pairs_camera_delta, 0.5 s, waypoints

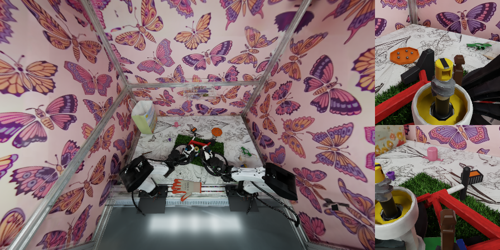R 110 200 793, -46 -48 75, 88 -39 29, 7. L 62 197 788, 86 -30 41, 50 66 -56, 22. Camera 883, -2 -64 -77

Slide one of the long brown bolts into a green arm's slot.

R: position x=-8 y=-9 z=+10 rotation rx=-0.4 ry=-0.1 rz=-0.7 grip=-7 | L: position x=+0 y=+0 z=+0 grip=-7
